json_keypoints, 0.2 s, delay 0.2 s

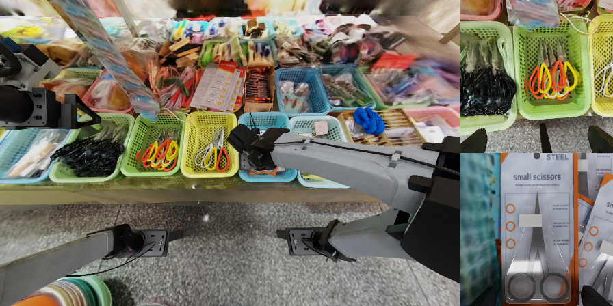R 273 -108 72, 32 -11 -94, -5 -99 11, 75. L 277 353 328, 47 -2 -88, -2 -100 2, 92. Camera 54 -11 575, 46 0 -89, -1 -100 -1
{"right": {"points": [235.0, -94.5, 185.0, 275.3, -60.9, 67.0, 271.0, -155.5, 77.1]}, "left": {"points": [220.9, 355.2, 434.6, 275.8, 296.4, 329.3, 277.8, 408.6, 327.6]}}

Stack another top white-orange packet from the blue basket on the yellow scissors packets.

{"right": {"points": [234.9, -94.5, 185.0, 274.8, -69.9, 68.0, 271.3, -146.4, 76.1]}, "left": {"points": [220.8, 355.1, 434.8, 275.9, 296.4, 329.6, 277.9, 408.6, 327.8]}}
